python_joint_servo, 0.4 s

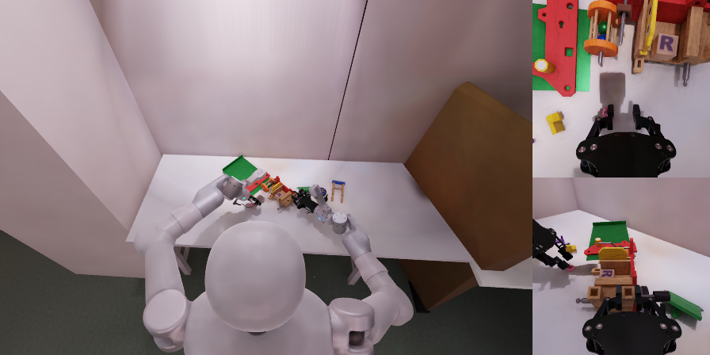R joints 35 40 -46 -76 47 4 23, 604 -131 80, 70 69 -22, 70 -71 -1, 18. L joints -78 26 85 -69 -87 57 6, 587 61 55, 37 -32 -87, -63 -78 2, 29. Camera -122 -31 1109, 63 4 -78, 4 -100 -1
right.servo_j([0.605, 0.703, -0.798, -1.330, 0.814, 0.070, 0.396])
right.gripper.move(0.018)
left.servo_j([-1.357, 0.454, 1.484, -1.209, -1.514, 0.992, 0.109])
left.gripper.move(0.029)

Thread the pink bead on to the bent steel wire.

right.gripper.move(0.004)
left.servo_j([-1.457, 0.365, 1.580, -1.054, -1.578, 1.116, 0.058])
left.gripper.move(0.028)
